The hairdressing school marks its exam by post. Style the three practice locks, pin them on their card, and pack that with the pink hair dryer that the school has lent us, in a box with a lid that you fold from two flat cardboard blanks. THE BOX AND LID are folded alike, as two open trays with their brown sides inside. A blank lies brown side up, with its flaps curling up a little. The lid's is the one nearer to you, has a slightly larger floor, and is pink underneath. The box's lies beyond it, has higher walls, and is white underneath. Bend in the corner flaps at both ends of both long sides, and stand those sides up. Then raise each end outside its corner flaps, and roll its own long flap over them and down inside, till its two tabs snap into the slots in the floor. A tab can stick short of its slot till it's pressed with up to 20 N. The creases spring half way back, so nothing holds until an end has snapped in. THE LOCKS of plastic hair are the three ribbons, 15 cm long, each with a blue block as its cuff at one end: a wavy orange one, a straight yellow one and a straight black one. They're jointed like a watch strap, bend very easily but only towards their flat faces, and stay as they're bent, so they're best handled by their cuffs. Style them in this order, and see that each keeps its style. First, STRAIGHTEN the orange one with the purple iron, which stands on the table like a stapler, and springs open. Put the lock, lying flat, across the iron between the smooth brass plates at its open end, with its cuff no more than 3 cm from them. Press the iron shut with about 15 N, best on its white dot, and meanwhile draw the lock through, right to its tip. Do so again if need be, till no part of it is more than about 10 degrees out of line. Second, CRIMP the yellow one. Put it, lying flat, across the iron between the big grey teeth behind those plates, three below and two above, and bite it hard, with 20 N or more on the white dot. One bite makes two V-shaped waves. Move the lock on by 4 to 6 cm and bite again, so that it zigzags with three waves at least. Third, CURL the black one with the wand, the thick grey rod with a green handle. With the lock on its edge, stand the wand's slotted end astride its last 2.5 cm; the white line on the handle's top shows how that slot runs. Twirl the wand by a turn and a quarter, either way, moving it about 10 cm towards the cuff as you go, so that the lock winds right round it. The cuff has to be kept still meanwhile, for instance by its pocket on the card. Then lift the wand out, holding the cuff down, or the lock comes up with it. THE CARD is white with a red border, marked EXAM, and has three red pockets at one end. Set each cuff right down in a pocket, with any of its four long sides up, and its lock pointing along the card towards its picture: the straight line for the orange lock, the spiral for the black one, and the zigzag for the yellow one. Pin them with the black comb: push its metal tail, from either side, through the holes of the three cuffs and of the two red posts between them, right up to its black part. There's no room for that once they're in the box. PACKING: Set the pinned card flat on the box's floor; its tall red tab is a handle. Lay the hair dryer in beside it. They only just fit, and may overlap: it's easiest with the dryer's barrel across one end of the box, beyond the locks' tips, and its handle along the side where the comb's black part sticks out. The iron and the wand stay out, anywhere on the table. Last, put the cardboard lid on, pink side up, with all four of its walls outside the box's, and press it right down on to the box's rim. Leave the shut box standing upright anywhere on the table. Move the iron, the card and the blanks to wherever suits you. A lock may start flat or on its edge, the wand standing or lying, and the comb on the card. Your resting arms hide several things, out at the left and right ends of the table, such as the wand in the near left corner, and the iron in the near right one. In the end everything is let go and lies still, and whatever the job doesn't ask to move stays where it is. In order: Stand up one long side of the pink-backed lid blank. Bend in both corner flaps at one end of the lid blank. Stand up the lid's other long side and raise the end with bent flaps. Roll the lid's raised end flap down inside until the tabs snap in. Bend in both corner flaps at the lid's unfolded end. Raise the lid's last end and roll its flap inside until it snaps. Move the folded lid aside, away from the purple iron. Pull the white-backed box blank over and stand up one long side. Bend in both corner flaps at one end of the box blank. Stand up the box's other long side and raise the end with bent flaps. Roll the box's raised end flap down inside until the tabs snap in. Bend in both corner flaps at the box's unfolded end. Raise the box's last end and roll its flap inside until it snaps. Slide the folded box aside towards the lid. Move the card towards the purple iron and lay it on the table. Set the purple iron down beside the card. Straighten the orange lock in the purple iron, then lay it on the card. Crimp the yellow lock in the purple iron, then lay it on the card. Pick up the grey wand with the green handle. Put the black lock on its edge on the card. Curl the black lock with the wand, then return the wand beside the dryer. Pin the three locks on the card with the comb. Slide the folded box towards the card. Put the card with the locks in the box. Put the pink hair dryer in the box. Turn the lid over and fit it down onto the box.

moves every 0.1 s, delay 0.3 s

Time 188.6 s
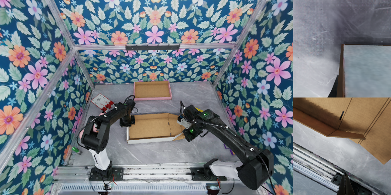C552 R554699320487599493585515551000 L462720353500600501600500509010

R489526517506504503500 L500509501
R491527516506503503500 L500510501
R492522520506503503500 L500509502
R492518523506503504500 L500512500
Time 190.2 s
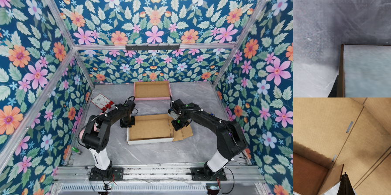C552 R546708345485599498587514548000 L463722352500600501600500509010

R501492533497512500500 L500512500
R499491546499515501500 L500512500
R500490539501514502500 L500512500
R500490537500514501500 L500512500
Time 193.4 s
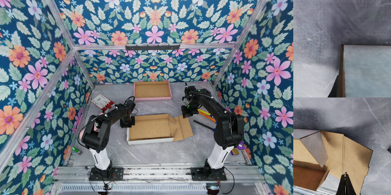C552 R565702358474596495596526508008 L463722352500600501600500509010

R521496501514503531507 L500512500
R518495502515503529509 L500512500
R516494504515502527506 L500512500
R507501504514501523506 L500512500
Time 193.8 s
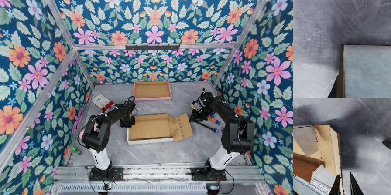C552 R575707354453588500588547499021 L463722352500600501600500509010

R500506505512500519500 L500512500
R496507505510499514500 L500512500
R494505508509499509500 L500512500
R494502510509500506500 L500512500
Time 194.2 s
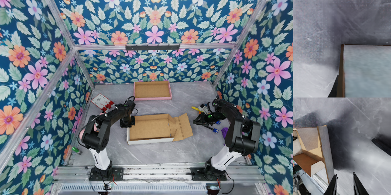C552 R580711352435576508576565498028 L463722352500600501600500509010

R494502509508501505500 L500512500
R494502509507501504500 L500512500
R495501509506501504500 L500512500
R494501509505501504500 L500512500
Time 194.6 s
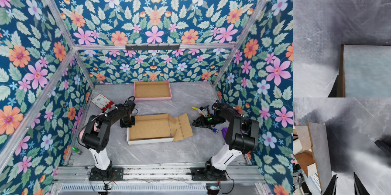C552 R579714351433573511574568502028 L463722352500600501600500509010

R494501508504501504500 L500512500
R494500507503502504500 L500512500
R496497507503502504500 L500512500
R497495507503502504500 L500512500
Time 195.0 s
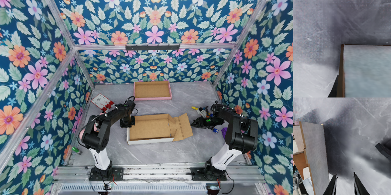C552 R578717352432573511574568504028 L463722352500600501600500509010

R498494507503502504500 L500512500
R497493506502502504500 L500512500
R497493506502502504500 L500512500
R497493505502502504500 L500512500
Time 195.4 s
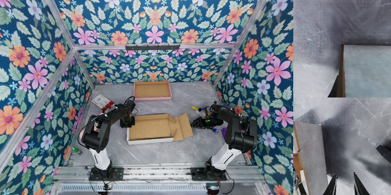C552 R578718352433573512574567504028 L463722352500600501600500509010

R497493506502501504500 L500512500
R497493505502501504500 L500512500
R497493505502501504500 L500512500
R497492506503501504500 L500512500
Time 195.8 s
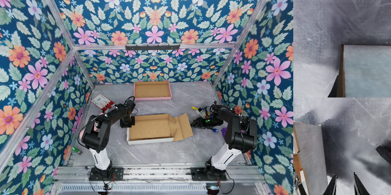C552 R578718352432573512573568503028 L463722352500600501600500509010

R497492506503501504500 L500512500
R498492506503501504500 L500512500
R498492506503501504500 L500512500
R497490507503502505500 L500512500
R496487509504502507500 L500512500
R497490507503502505500 L500512500
R498493505502501503500 L500512500
R499494505502501503500 L500512500
R499494505502501503500 L500512500
R499494505502501503500 L500512500
R499494505502501503500 L500512500
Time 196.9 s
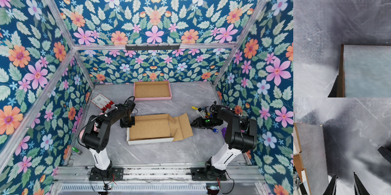C552 R577718352432572512573569503028 L463722352500600501600500509010

R499493505502501502500 L500512500
R499493505502501502500 L500512500
R500494505502501502500 L500512500
R500494505502501502500 L500512500
R500494505502501502500 L500512500
R500494505 L500512500
R500494505 L500512500
R500495504 L500512500
R500495504 L500512500
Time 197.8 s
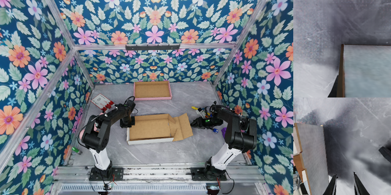C552 R577717352431571512572569503028 L463722352500600501600500509010

R500495504 L500512500
R500495504 L500512500
R500495504 L500512500
R500496504 L500512500
R501496504 L499512500
R501497503 L500512500
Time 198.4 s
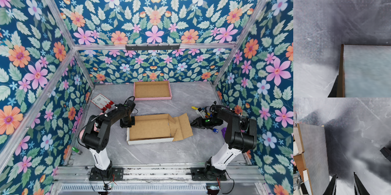C552 R577717353430570513571570504028 L463722352500600501600500509010

R501498502 L500512500
L500512500
L500512500
R495498499 L500512500
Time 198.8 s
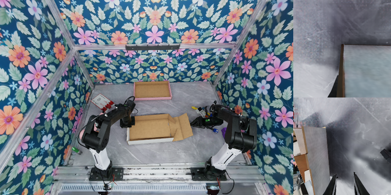C552 R577717353430570513571570504028 L463722352500600501600500509010

R489497497 L500512500
R485496496501502500500 L500512500
R481494494 L500512500
R483491495 L500512500
R485489498502502500500 L500512500
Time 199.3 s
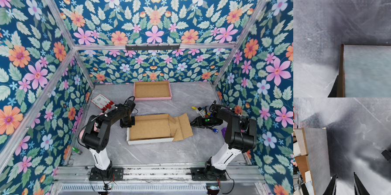C552 R574716353430570513571570503028 L463722352500600501600500509010

R487488499502502500506 L500512500
R487487498501502500506 L500512500
R486485497501501500507 L500512500
R486485497 L500512500
